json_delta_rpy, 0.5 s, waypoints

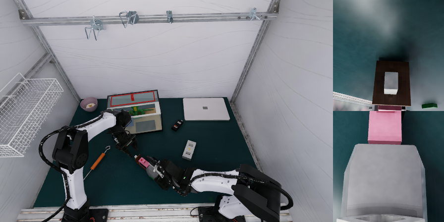R 173 -31 41, 39 50 -77, 79 -61 0, 58. L 281 109 76, -36 -41 -84, 78 -62 -4, 42. Camera -129 -75 856, 67 0 -74, -2 -100 -2

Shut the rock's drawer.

{"right": {"position": {"x": 0.0, "y": 0.2, "z": 0.1}, "rotation": {"roll": 0.1, "pitch": 0.1, "yaw": -0.1}, "grip": 0.18}, "left": {"position": {"x": 12.3, "y": 14.4, "z": 3.7}, "rotation": {"roll": 3.7, "pitch": -5.0, "yaw": -0.8}}}
